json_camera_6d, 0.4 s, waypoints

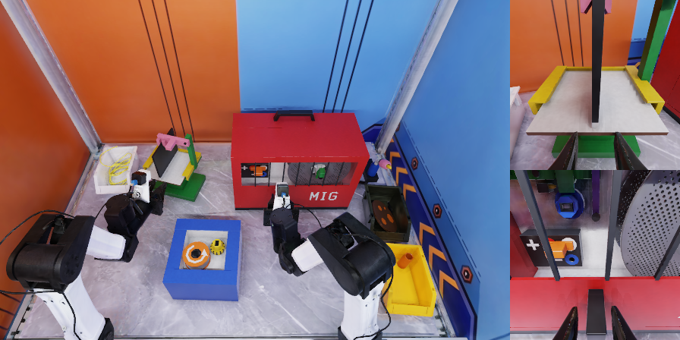R 74 87 934, -2 -61 79, 100 -1 2, 32. L -302 46 936, 27 -64 72, 96 21 -17, 35. Camera 873, 0 -65 -76
{"right": {"position": [0.074, 0.087, 0.934], "rotation": [0.006, -0.791, -0.612, 1.000, -0.006, 0.018], "gripper": 0.032}, "left": {"position": [-0.302, 0.046, 0.936], "rotation": [0.044, -0.738, -0.673, 0.963, 0.211, -0.168], "gripper": 0.035}}

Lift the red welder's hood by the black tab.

{"right": {"position": [0.074, 0.087, 0.935], "rotation": [0.008, -0.791, -0.612, 1.000, 0.001, 0.012], "gripper": 0.010}, "left": {"position": [-0.301, 0.043, 0.936], "rotation": [0.041, -0.734, -0.677, 0.963, 0.210, -0.169], "gripper": 0.036}}
